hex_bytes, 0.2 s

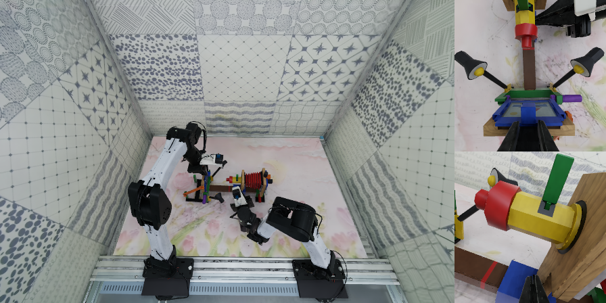R 61 831 416, -13 11 99, 95 -29 15, 0. L -98 702 446, 34 94 -1, -8 2 -100, 20. Camera 906, 0 78 62, 100 0 0

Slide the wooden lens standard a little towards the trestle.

7F9804806800800800FFF800800800800800800CAA
